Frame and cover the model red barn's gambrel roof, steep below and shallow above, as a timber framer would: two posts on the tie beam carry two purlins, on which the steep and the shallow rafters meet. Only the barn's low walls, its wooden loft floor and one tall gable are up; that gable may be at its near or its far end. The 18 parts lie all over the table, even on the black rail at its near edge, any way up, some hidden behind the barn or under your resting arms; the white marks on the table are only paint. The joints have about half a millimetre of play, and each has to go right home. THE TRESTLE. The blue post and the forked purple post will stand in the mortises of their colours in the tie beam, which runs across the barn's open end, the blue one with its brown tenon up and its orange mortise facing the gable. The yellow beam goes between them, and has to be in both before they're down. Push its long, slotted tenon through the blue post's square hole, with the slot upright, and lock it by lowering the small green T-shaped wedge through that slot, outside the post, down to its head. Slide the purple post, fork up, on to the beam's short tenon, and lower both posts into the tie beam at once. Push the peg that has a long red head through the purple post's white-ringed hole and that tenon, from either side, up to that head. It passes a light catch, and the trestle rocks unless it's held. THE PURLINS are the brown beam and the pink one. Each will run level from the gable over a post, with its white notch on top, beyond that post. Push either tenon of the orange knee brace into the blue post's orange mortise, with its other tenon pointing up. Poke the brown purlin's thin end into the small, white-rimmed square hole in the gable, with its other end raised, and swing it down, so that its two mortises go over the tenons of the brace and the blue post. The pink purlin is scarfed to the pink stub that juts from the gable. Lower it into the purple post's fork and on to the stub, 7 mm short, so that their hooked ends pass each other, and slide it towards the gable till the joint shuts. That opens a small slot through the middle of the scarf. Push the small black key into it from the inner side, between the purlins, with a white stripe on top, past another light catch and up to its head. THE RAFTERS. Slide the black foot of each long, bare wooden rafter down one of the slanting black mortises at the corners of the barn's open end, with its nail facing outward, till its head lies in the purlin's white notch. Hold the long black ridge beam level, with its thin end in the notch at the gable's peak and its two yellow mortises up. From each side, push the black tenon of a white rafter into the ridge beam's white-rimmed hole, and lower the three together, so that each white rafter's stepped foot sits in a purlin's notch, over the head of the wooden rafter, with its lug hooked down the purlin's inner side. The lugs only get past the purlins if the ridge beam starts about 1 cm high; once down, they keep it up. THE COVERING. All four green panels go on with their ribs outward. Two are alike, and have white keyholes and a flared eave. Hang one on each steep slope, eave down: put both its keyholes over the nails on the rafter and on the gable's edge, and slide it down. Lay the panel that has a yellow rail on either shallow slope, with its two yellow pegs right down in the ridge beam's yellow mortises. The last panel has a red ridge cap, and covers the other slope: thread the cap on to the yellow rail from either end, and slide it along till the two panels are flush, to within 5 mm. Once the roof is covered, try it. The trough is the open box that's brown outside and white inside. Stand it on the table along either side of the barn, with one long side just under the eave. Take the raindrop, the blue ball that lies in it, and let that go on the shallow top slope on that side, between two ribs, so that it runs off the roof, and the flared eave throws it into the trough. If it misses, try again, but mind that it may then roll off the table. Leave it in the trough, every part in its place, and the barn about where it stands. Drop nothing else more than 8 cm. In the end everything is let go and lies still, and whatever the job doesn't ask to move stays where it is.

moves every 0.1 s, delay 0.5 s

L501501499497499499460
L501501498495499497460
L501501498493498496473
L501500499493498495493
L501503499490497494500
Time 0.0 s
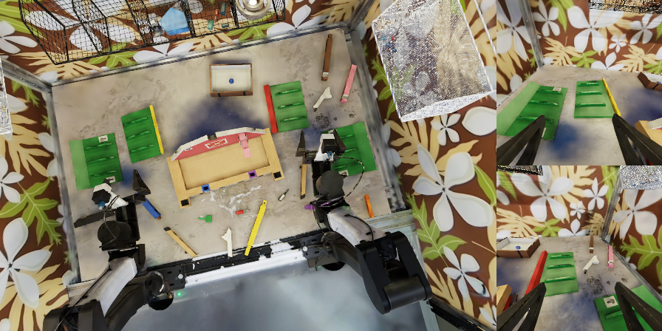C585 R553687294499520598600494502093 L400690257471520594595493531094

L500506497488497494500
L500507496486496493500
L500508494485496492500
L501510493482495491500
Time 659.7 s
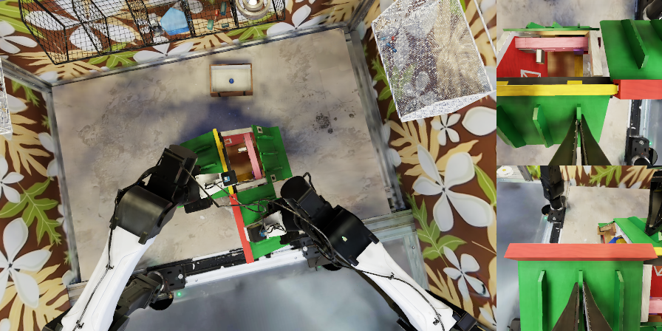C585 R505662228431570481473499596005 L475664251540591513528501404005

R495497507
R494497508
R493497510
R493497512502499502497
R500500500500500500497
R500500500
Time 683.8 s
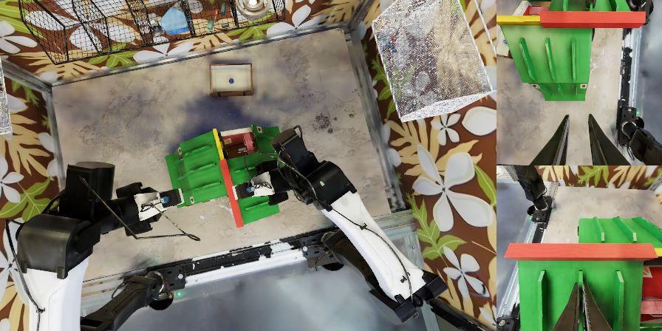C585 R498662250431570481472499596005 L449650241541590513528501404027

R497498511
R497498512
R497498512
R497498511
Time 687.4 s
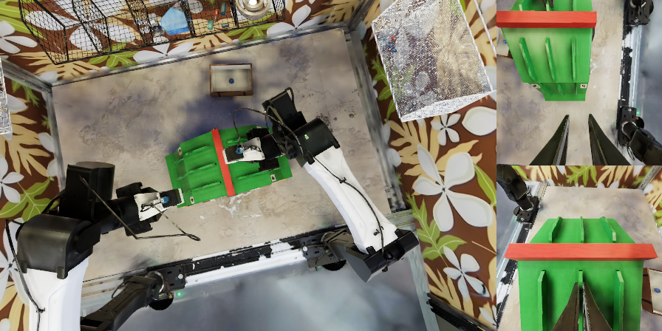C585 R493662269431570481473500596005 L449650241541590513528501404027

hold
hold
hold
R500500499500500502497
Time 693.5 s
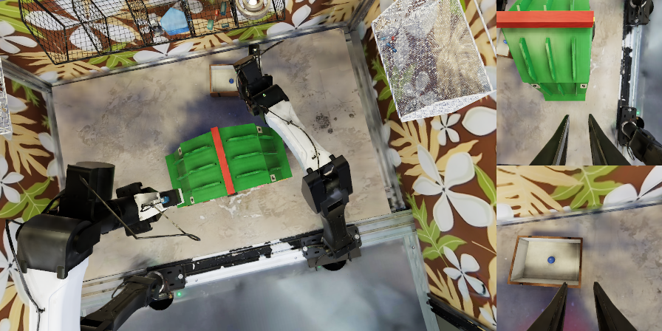C585 R502696339492581558600503509035 L449650241541590513528501404027

R499507507503502497500
R498507507503502497500
R498507507503502497500
R497506507502501498500
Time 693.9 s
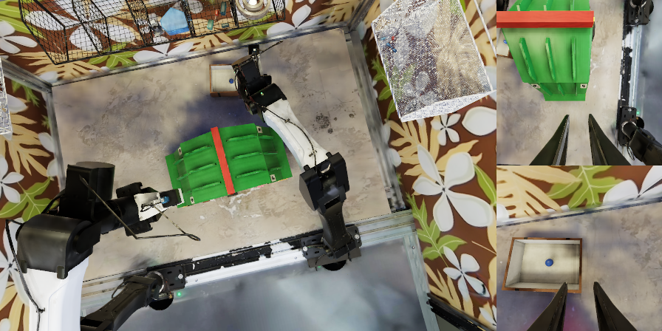C585 R501698340494581558600503507035 L449650241541590513528501404027

R498504506
R500499505
R501496504
R500496503
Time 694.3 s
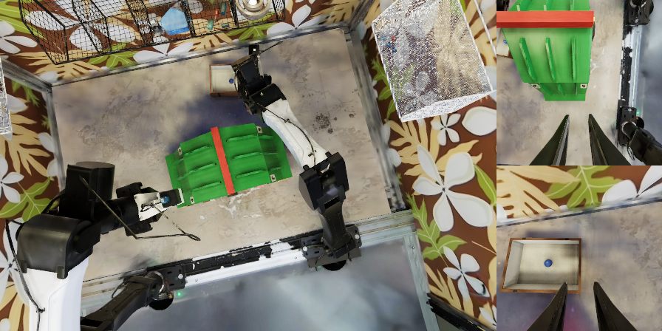C585 R502699340495581558600502506035 L449650241541590513528501404027

R500497502
hold
hold
hold
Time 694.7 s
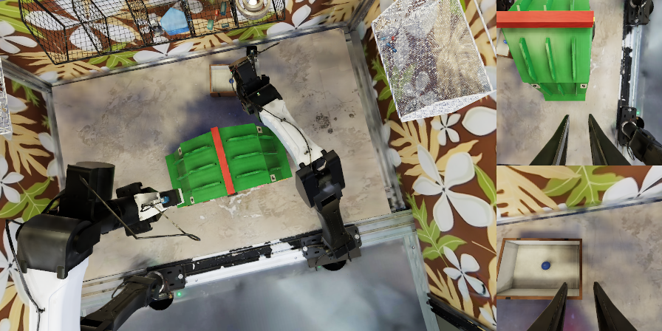C585 R501701341497581559600500505035 L449650241541590513528501404027

R502508504
R503516508
R502516507
R502520507
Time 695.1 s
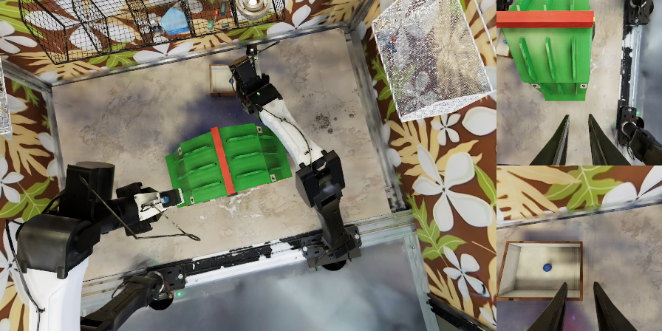C585 R501700342497580560600500505035 L449650241541590513528501404027

R503519507
R502517508
R501512506
R501510506
R500507507
R499508508
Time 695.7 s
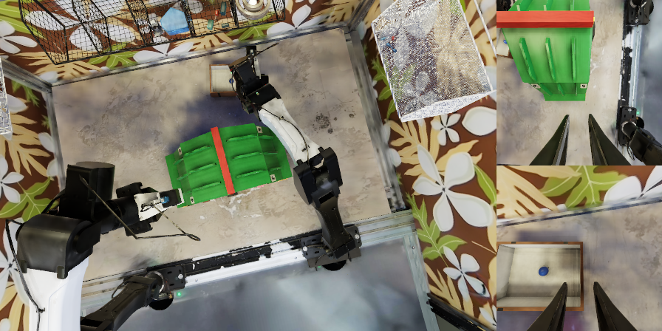C585 R500705343497580560600500504035 L449650241541590513528501404027

R500510507
R501512505
R501512505
R500509503
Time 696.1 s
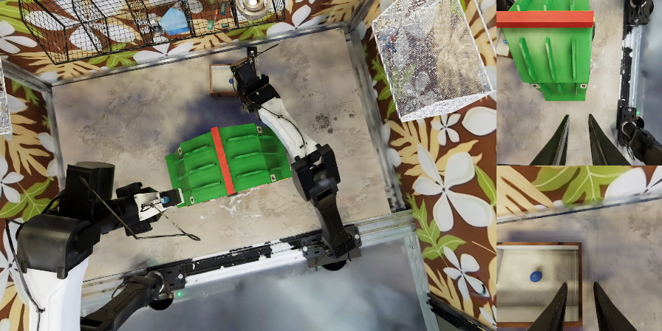C585 R501708345498580560600500504035 L449650241541590513528501404027

R500506502
R500505500
R500504500
R500504500
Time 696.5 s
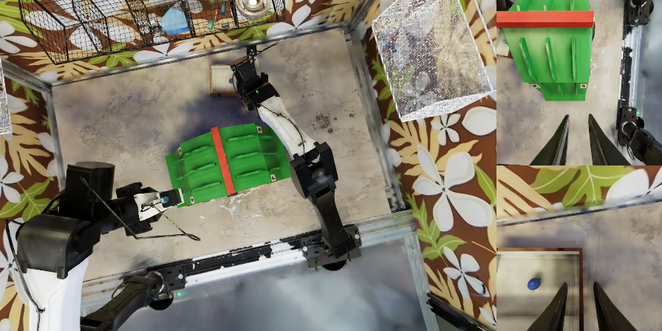C585 R501710347498579561600500504035 L449650241541590513528501404027

R500504500
R501504500
R500502500
hold
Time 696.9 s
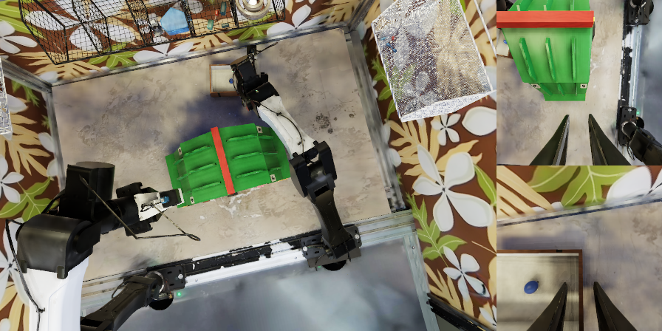C585 R501711348498580561600500504035 L449650241541590513528501404027

hold
hold
R500500500500501500466
R500500500500501500466
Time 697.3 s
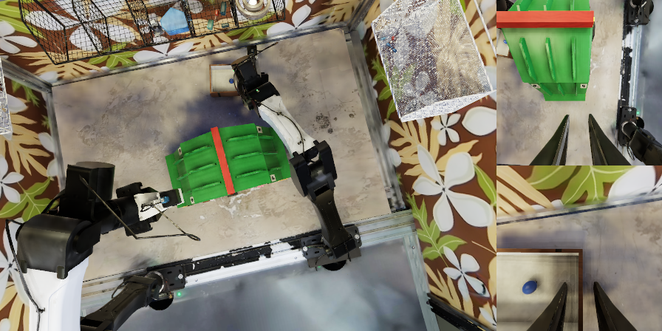C585 R501712348497580560600500505035 L449650241541590513528501404027

R500500500500501500486
hold
hold
hold
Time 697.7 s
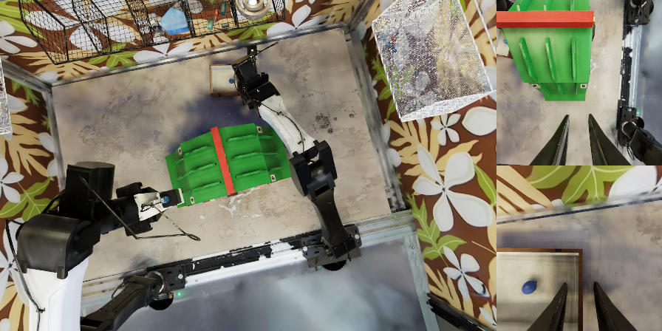C585 R501712348496580560600501505024 L449650241541590513528501404027

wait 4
R502496499500496499497
R504493499500492499497
R507490499500487499497
R509487498500482499497
R515485498500479498497
R520483498501478498497
R525482498501477498497
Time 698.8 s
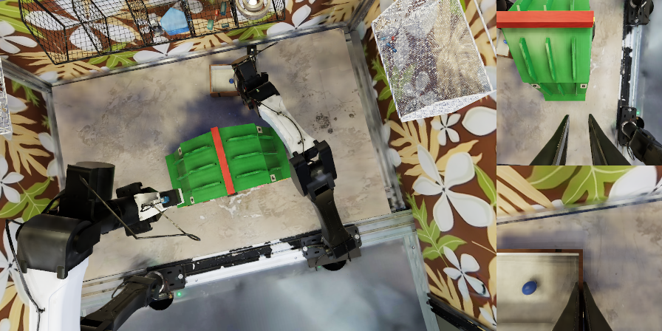C585 R501712348496580560600500506005 L449650241541590513528501404027

R526481497501476498497
R526480497502473499497
R524480496502471500497
R524481496502469500497
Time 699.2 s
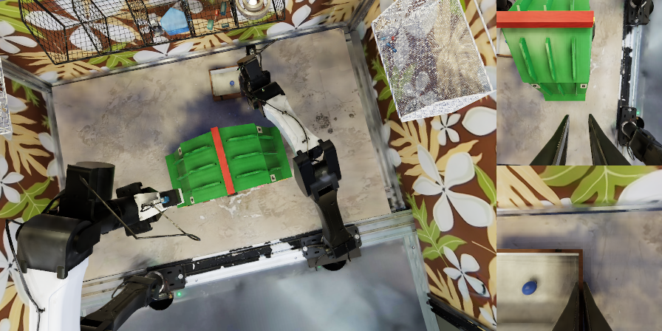C585 R502712349488580558598500520005 L449650241541590513528501404027

R523481495501468501497
R523482494500466501497
R521482493499465502497
R516485492500466504497
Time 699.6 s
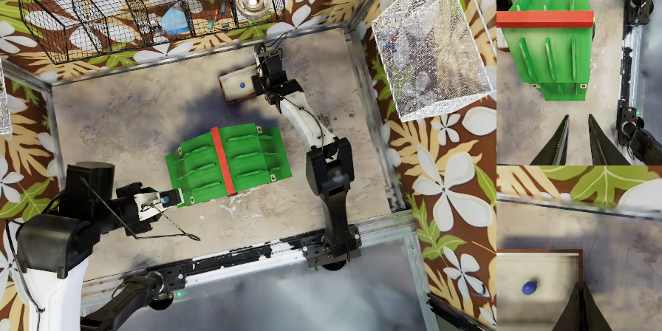C585 R510712350477581554592500538005 L449650241541590513528501404027

R510491489499466506497
R505495482498466507497
R502495480499467508497
R501493475500469508497
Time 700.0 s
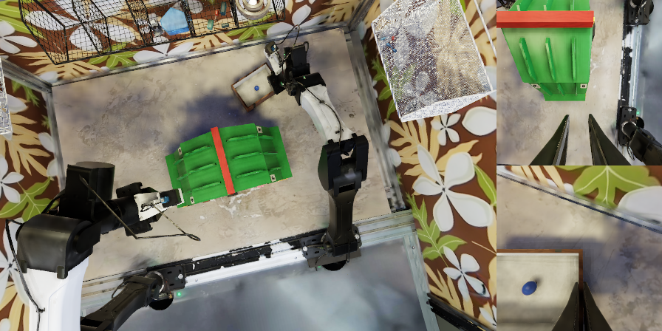C585 R521711351466582546580500560005 L449650241541590513528501404027

R502494471500471508497
R502494469500472507497
R502494468501472506497
R501493465501471504497
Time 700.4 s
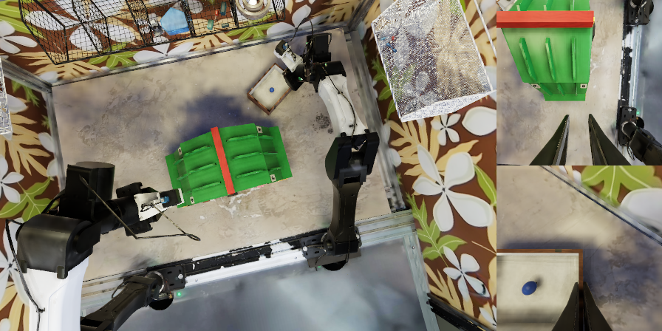C585 R530711352457583535563500578005 L449650241541590513528501404027

R502492463502470502497
R503491462502469500496
R504491461502468499497
R504490459501469498497
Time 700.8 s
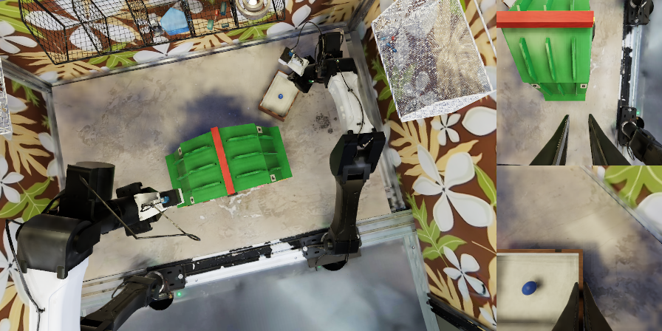C585 R534711348448582525544500590005 L449650241541590513528501404027

R504492458500470498497
R503494456498473499497
R502495456497474499497
R501496456496476500496
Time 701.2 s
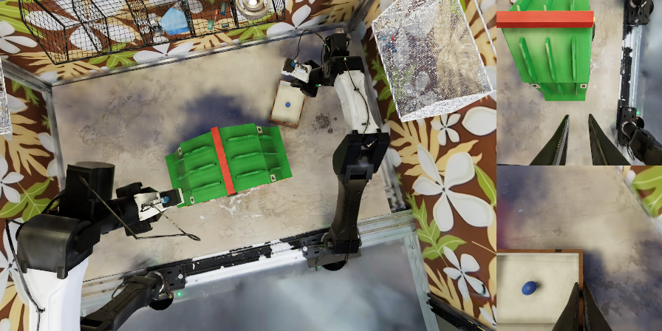C585 R536710341445582515521497598005 L449650241541590513528501404027

R500496456495478501497
R498496455495481502496
R497496454495483502497
R497494455497485502496
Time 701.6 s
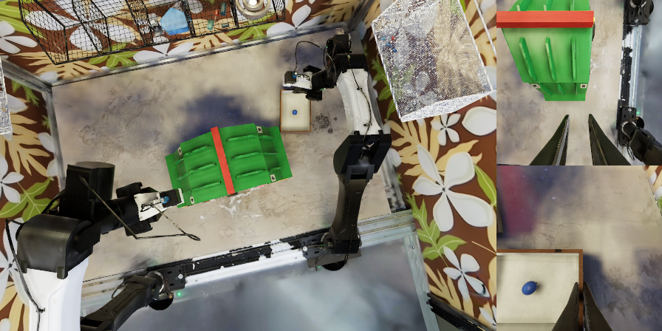C585 R537709334445583504497494600005 L449650241541590513528501404027

R497490460499486503497
R496489462501489503497
R495489464501491503496
R492490462501493503497
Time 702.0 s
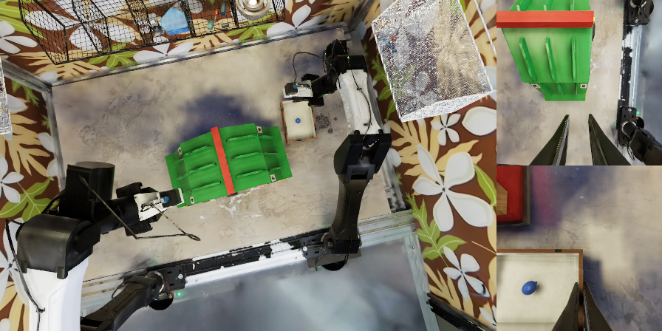C585 R538711326445583492483498598005 L449650241541590513528501404027

R489490464501495503496
R487491466500496503496
R488491476500496504496
R488491479500497504496
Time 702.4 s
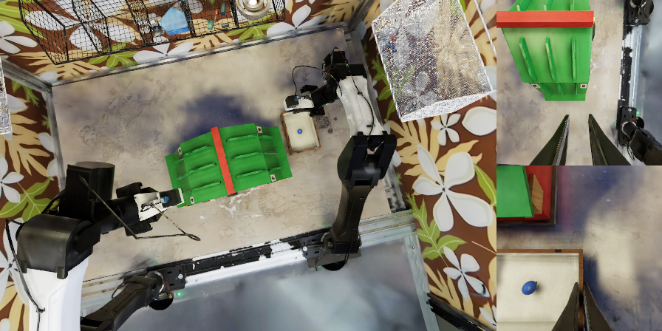C585 R538712316445582486475500597005 L449650241541590513528501404027

R487491480500498504497
R486491478499499504497
R485491479499498504496
R485491481499498504497
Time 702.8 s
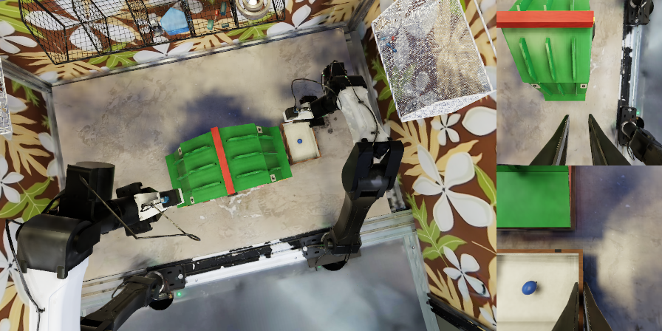C585 R537712308445582485473500596005 L449650241541590513528501404027

R487494483498498504497
R488497485499498504497
R489498486499497504497
R489498485498497504497
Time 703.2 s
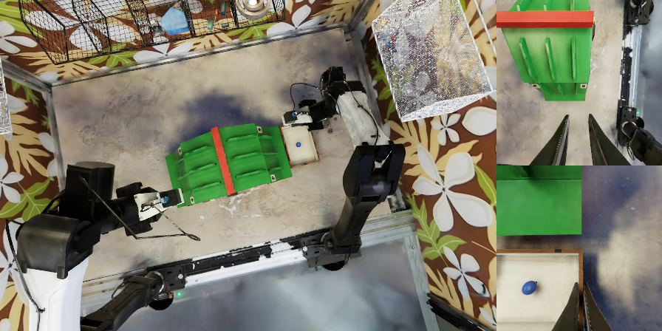C585 R536712305445582486474499597005 L449650241541590513528501404027

R489498485498497504497
R489498485498497504497
R489498485498497504497
R489498485498497504497
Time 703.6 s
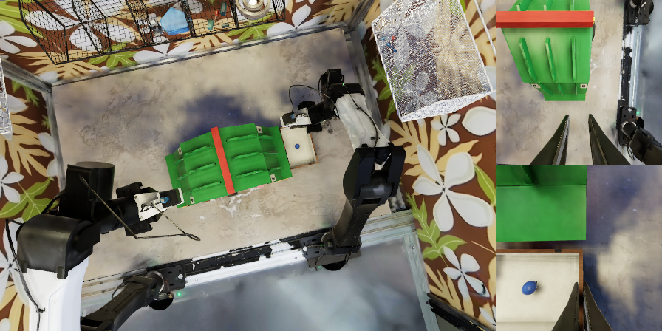C585 R536712304445582486475500597005 L449650241541590513528501404027

R489498485498497504497
R489497485498496504497
R489498485498496504497
R493495490499498502497
R496492494500499500497
R494491491500498501497
R492491489501497501497
R490491487501496501497
R490492486501496501497
R489492487500496501497
R490493487500497501497
R491494488500497502497
R492495488500497502497
R492496488500497502497
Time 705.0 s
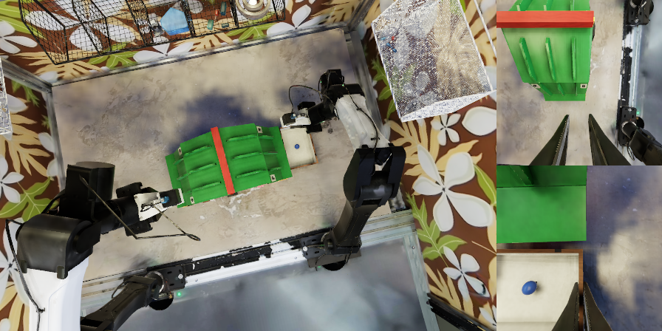C585 R535712304445582487476500597005 L449650241541590513528501404028

R492498488500497502497
R492498488500496502497
R492499488500496502497
R492499488500496502497
R492499488500496502497
R492499488500496502497
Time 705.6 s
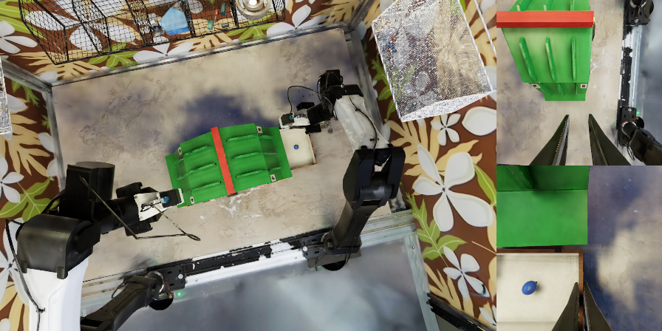C585 R535712304445583487476500597005 L449650241541590513528501404028

R492499488500496502497
R492499488500496502497
R492499488500496502497
R492499488500496502497
R492499488500496502497
R495494492500498501497
R498488496500499501497
R496488493500498501497
R494488490500496501497
R493488491500496502497
R493489491500496502497
R493489491500496502497
R493490491500496502497
R493492491500496502497
R493493491500496502497
R493494491500496502497
R493495491500496502497
R493496491500496502497
R493498491500496502497
R493498490500496502497
R493499490499496502497
R493500489499496502497
R493500489499496502497
R493499489499496502497
R493500489499496502497
R493500489499496502497
R494500489499497502497
R494499490499497501497
R496499493
R498499496
R500499497
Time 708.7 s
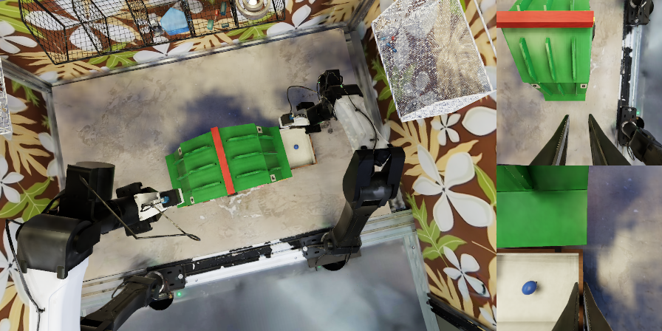C585 R535712304446583487476500597005 L449650241541590513528501404028

R501499498
R502499498
R501498499500500500514
R500497499500500500509
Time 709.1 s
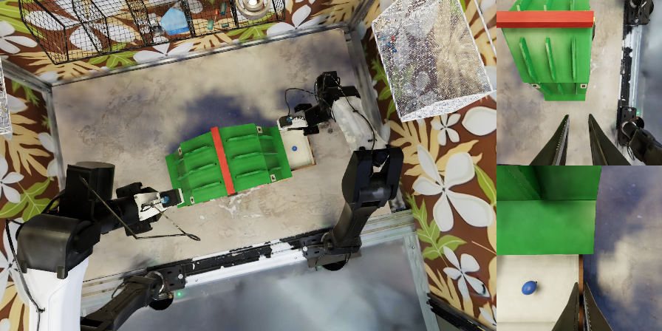C585 R533712302445582486474499597005 L449650241541590513528501404028

R500497499500500500520
R501495501499502501511
R503494502499503501507
R503494502499503500500
R503494501499503500500
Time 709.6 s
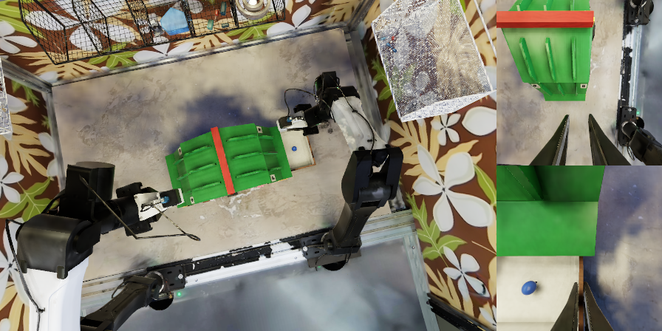C585 R533712302445582485473499596011 L449650241541590513528501404028

R503494501499503500500
R502494501499503501500
R501494501
R501494501
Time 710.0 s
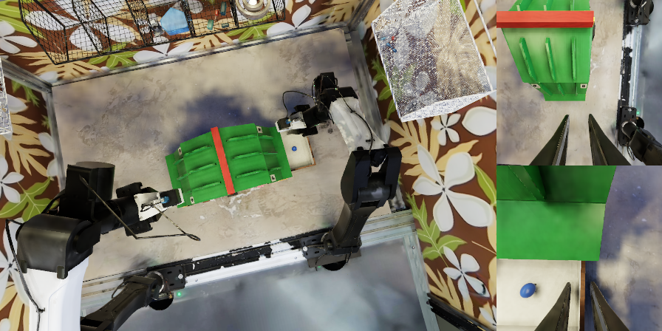C585 R532713301445582485471498596025 L449650241541590513528501404028

R501495501
R501495501
R500496501
R499498501
R498499501
hold
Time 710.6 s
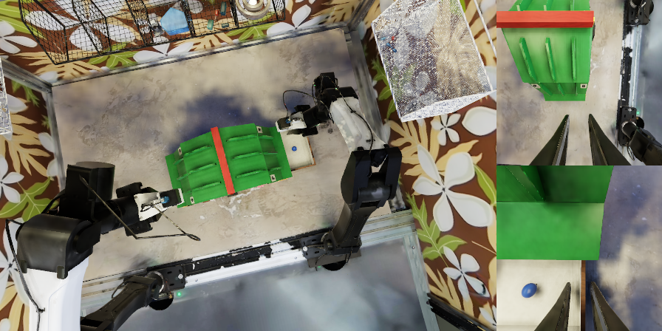C585 R532712301445582485472499596025 L449650241541590513528501404028

hold
hold
hold
R504491502500499499500
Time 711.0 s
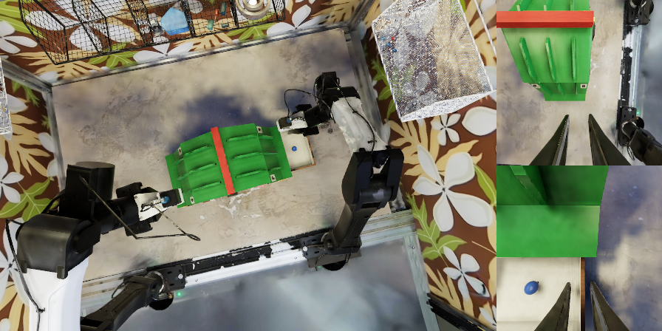C585 R533711301445582486473499596025 L449650241541590513528501404028

R509481503
R513475499500499497500
R515474493500499496500
R516482476500499495509
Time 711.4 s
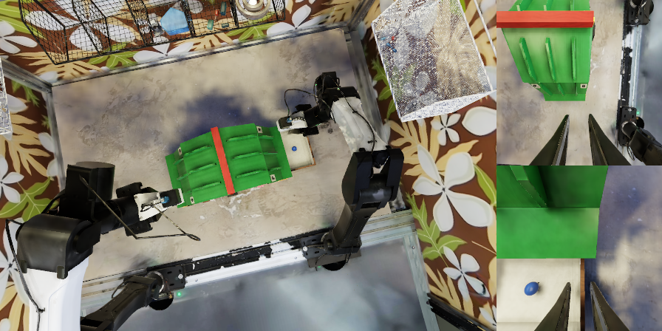C585 R532711301444582486473499596025 L449650241541590513528501404028

R517490464500498494509
R515500466500498495500
R515513469500498495500
R515522475501498495500
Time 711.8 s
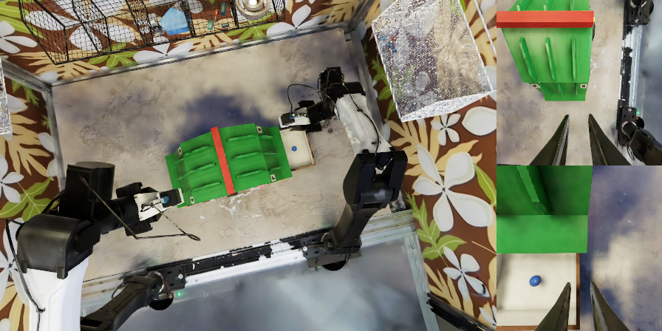C585 R534706303444582486474499597025 L449650241541590513528501404028

R514524477501498495500
R508523486503497496500
R503521494504497496500
R500522496504497497500
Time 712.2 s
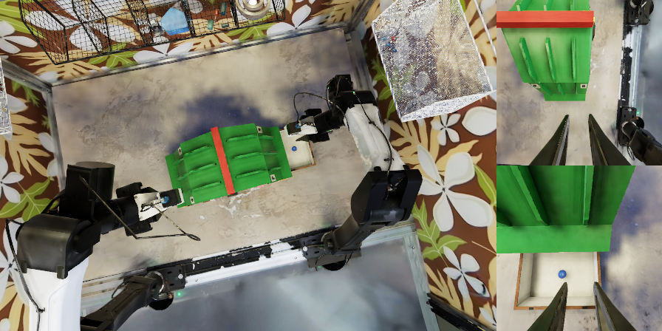C585 R537700293445583486475500597034 L449650241541590513528501404028

R500519497503498497500
R499517498503498497500
R498516499502498497500
R497516498501498497500
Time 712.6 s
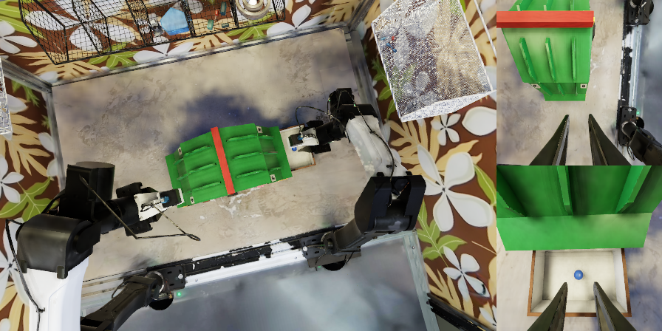C585 R540705286447583484475502597034 L449650241541590513528501404028

R497516497500498497500
R497518496500498497500
R497519495499499497500
R498519494498499497500
